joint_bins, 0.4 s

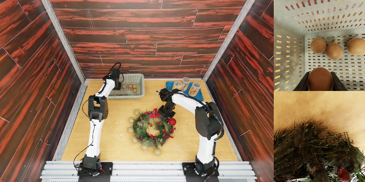R joints 25 113 85 -67 -13 63, 296 -123 67, -18 16 -97, -61 -79 -2, 0. L joints -9 144 130 -47 -14 -2, 597 255 69, 49 16 -85, -1 -98 -20, 38. Camera -126 55 892, 64 1 -77, 0 -100 -1

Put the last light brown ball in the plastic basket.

128 128 128 128 128 128 2 129 133 127 134 128 129 89
